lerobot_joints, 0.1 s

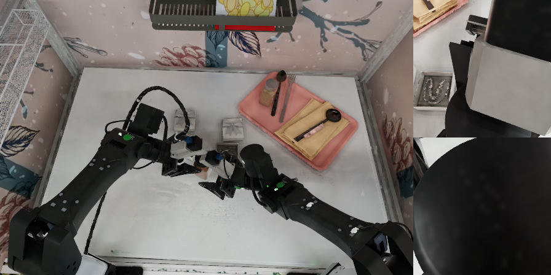R joints 39 92 49 8 -29 -17, 284 28 135, 26 83 -50, 95 -32 -3, 71. L joints -21 94 73 -44 49 57, 300 57 178, -1 -80 -60, -100 -1 2, 48. Camera 34 15 882, 44 2 -90, 3 -100 -1
{"right_j1.pos": 39.3, "right_j2.pos": 91.6, "right_j3.pos": 49.1, "right_j4.pos": 7.8, "right_j5.pos": -28.5, "right_j6.pos": -16.5, "right_grip.pos": 77, "left_j1.pos": -20.8, "left_j2.pos": 94.1, "left_j3.pos": 73.1, "left_j4.pos": -43.7, "left_j5.pos": 48.8, "left_j6.pos": 57.0, "left_grip.pos": 53}

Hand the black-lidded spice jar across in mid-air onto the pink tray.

{"right_j1.pos": 39.4, "right_j2.pos": 91.2, "right_j3.pos": 49.2, "right_j4.pos": 10.8, "right_j5.pos": -26.1, "right_j6.pos": -15.2, "right_grip.pos": 75, "left_j1.pos": -20.5, "left_j2.pos": 94.2, "left_j3.pos": 73.1, "left_j4.pos": -44.2, "left_j5.pos": 48.8, "left_j6.pos": 57.4, "left_grip.pos": 41}
